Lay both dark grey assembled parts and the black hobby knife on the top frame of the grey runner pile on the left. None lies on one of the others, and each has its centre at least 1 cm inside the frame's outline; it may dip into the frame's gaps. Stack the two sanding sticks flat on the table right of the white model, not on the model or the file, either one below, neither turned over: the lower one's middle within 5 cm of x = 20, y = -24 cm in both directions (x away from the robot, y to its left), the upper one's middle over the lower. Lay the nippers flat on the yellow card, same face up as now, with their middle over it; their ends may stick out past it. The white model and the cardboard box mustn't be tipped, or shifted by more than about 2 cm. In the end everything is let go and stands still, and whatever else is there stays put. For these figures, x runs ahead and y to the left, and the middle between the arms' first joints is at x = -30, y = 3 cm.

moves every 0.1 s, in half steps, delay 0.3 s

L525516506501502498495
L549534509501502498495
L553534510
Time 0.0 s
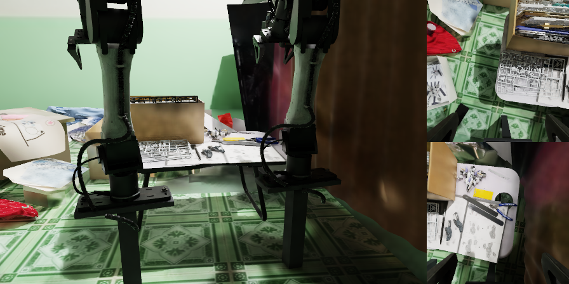C515 R546507518486587546596501527094 L418508481489589545596499527094

L555524511512498500493
L552518516518494502493
L560526517516494501500
L540512518513494501500
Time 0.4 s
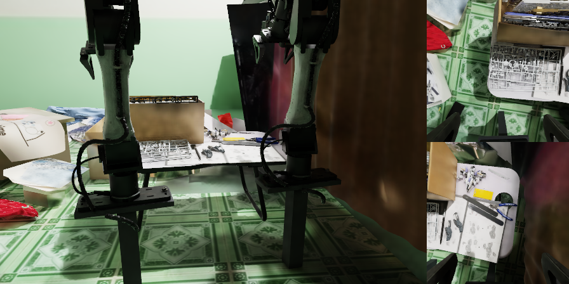C515 R546507518486587546596501527094 L426516482494591541597497522088

L537512521514490500493
L541518521516490501493
L559532518514494500500
L542516517514494500500
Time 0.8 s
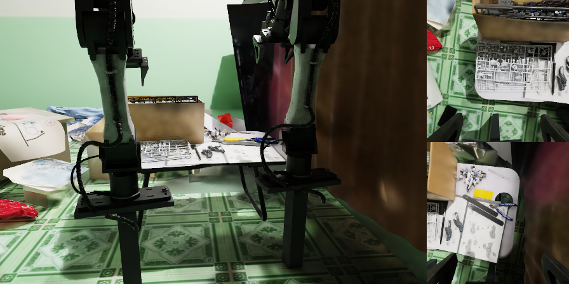C515 R546507518486587546596501527094 L436522483495590543598496520082

L537512521517490499493
L542514524517490499493
L562528522515494498500
L542514519515492498500
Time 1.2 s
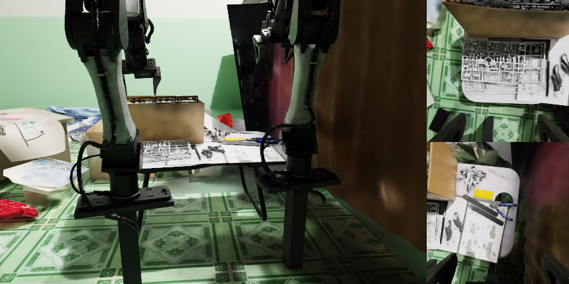C515 R546507518486587546596501527094 L445529485495590544598496519075

L538514522517490496493
L543518525517490496493
L560532525514492497500
L543520522512492496500
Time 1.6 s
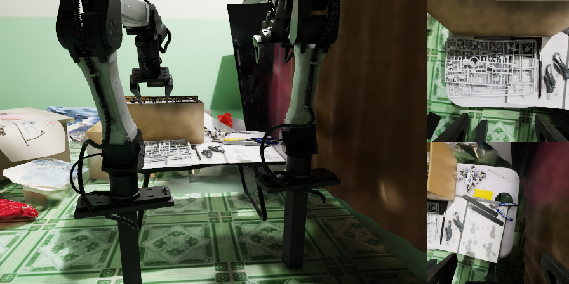C515 R546507518486587546596501527094 L455534486496589545598495517070

L540524527512490496494
L546530529512490496494
L563542528511494497500
L547528523509494496500
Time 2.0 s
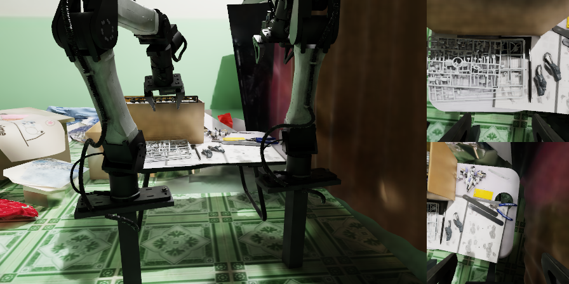C515 R546507518486587546596501527094 L463540488498587548598493517063

L544526528511492497493
L549526528514492497493
L563540528512494496500
L547532520509496496500
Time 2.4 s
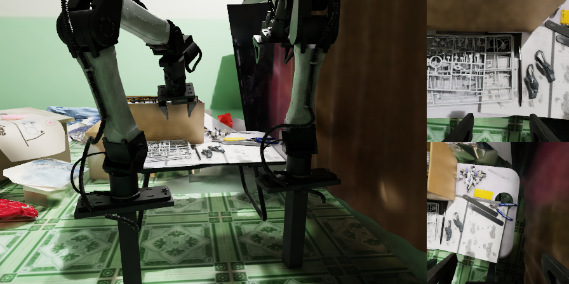C515 R546507518486587546596501527094 L472546489499587549599493515059

L545528526512494496493
L553528528512494496493
L566540530512494496500
L548532521509494496500
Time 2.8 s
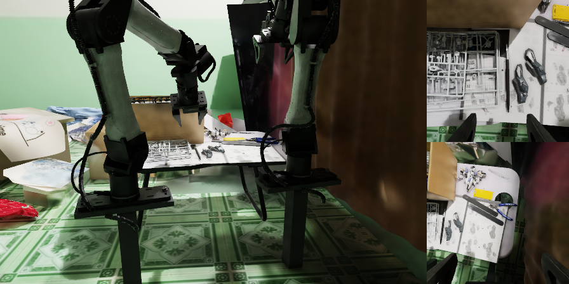C515 R546507518486587546596501527094 L481552492500586551599491514051

L538528522509494496494
L532524520509494496494
L535532520508494498500
L534532514508496498500
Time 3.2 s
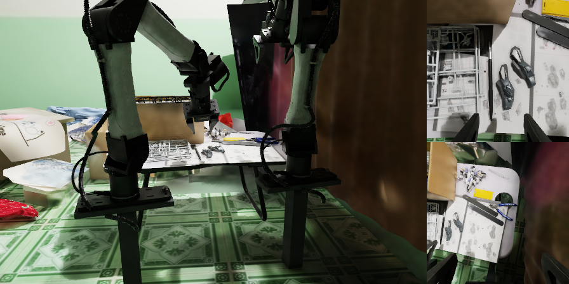C515 R546507518486587546596501527094 L490559493502586552599491512047

L522520514508496498500
L509518513506494501500
L503518511502494504500
L500522507500494504500
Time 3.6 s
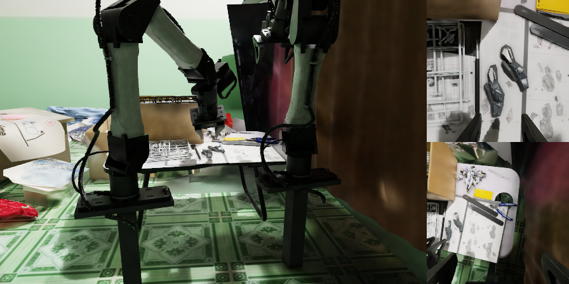C515 R546507518486587546596501527094 L496564495503585553599489512043

L501520506499496506500
L503516507500496504500
L503514507501496506500
L505512508501496506500
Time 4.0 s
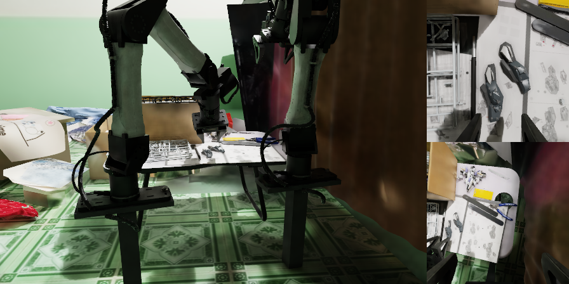C515 R546507518486587546596501527094 L496567495501586552599491513043

L504504509
L503498511
L503490514504496500500
L503490514506496499500
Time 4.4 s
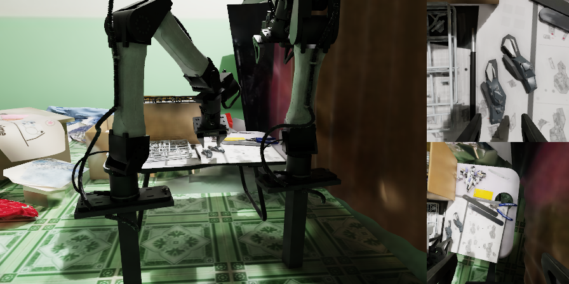C515 R546507518486587546596501527094 L496571494498587549599494513043

L503490514506496499500
L504490512506496499500
L504490512506496499500
L504490512506496499500
L503490514506496499500
L504490512506496499500
L504490512504498500500
L504490512504498500500
L504490512504498500500
L503492511504498500500
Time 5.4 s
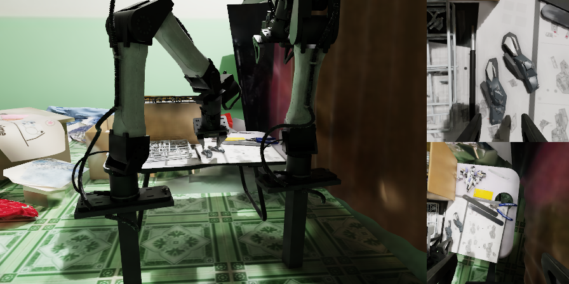C515 R546507518486587546596501527094 L496571494498587549599495514043

L503492511
L503492511
L503492511
L503492511
L503492511
L503492511
L500496507
L501498503
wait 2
L499506502499500502500
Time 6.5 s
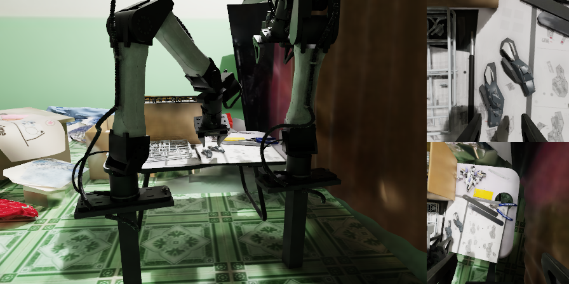C515 R546507518486587546596501527094 L497570495498586550599494514043

L497512501498502503500
L497514501
L498514499498504503500
L498516499498504503500
L498518496497504505500
L496520495494504506500
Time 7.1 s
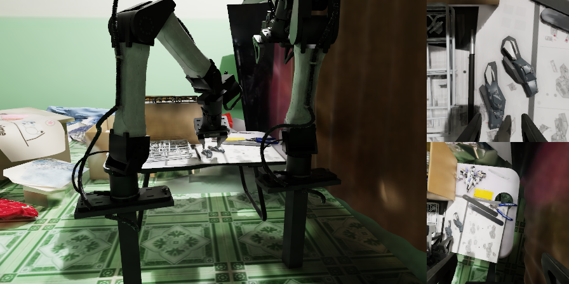C515 R546507518486587546596501527094 L496572495497587550599496514043

L494522494494504506500
L494518494494504506500
L495518492494504506500
L495520492494504506500
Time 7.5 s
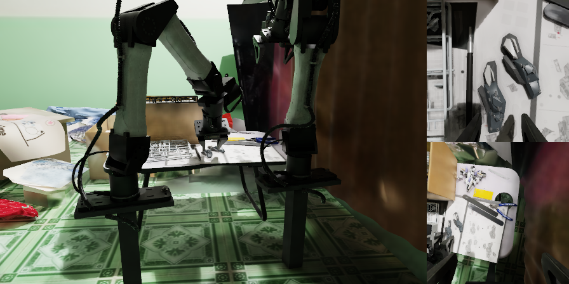C515 R546507518486587546596501527094 L496574495496587549599497514043

L495518492494504506500
L495518492494504506500
L495518492494504506500
L494518494495504504500
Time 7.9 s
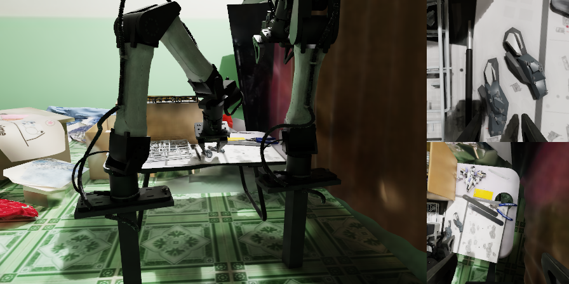C515 R546507518486587546596501527094 L496576495494588547599499514043

L493518493494504506500
L494520491494504506500
L494520491494504506500
L500500500500500500500
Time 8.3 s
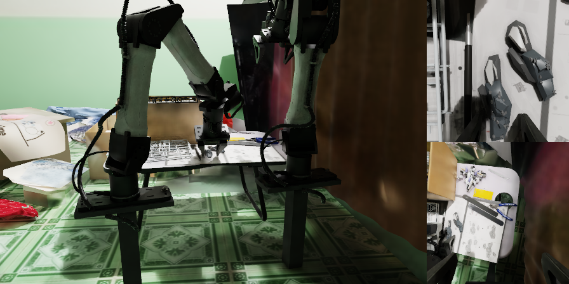C515 R546507518486587546596501527094 L496578495493589545599501514043

L500500500
hold
hold
hold
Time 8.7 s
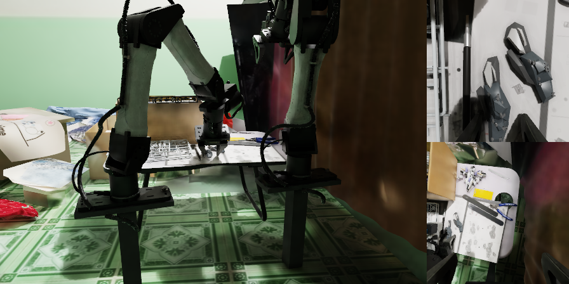C515 R546507518486587546596501527094 L496578495493588546599500514043

hold
L493502496497504501486
L489502495496506502486
L489502495496506502471
L489502495496504502477
L490502494496504502481
L490502494496502502481
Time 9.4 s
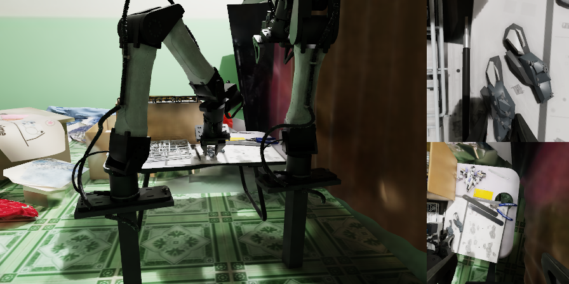C515 R546507518486587546596501527094 L496578495493588546599501514027

L490502494497502501481
L490480494
L490460494
L483422494
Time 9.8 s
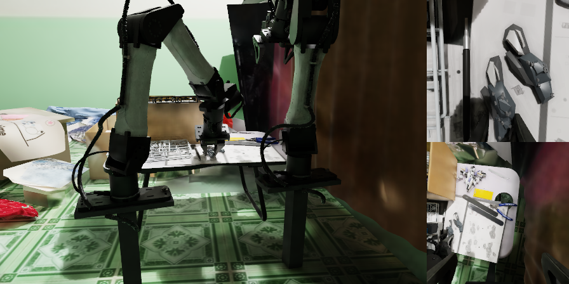C515 R546507518486587546596501527094 L496578495493588546599501513027

L474384496
L445396494500508500490
L416432487501514503490
L399474477497518505490
L398504471495522508490
